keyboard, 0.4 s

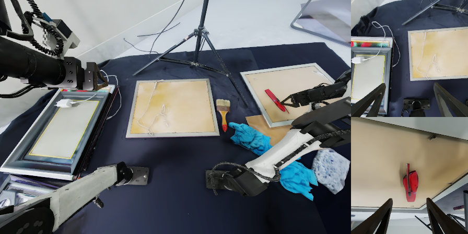R 603 485 305, -10 95 30, -95 -1 -30, 65. L -269 234 223, 1 88 48, 100 1 -4, 94. Camera 543, -2 91 41, 100 2 0

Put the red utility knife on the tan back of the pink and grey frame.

R> a2 f24 s6 x1
